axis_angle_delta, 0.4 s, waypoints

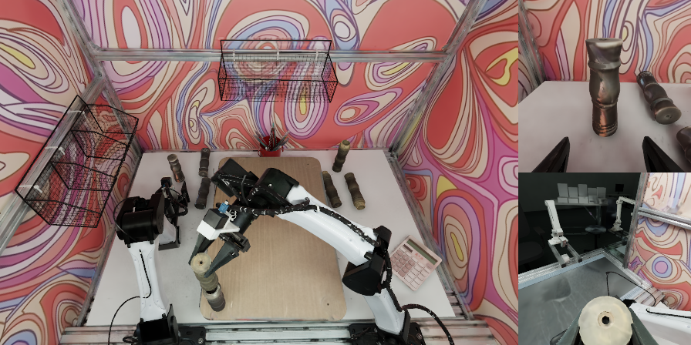R 81 166 372, -79 59 -18, 59 80 4, 37. L 516 368 54, 99 7 -8, 7 -100 0, 65. Camera -112 61 894, 63 -2 -78, -2 -100 1

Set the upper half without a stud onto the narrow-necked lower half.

right position: -0.7 -0.6 -1.4; rotation: -0.73 0.65 0.19 1.9; gripper: 3.1
left position: 0.0 0.0 0.0; gripper: 6.6
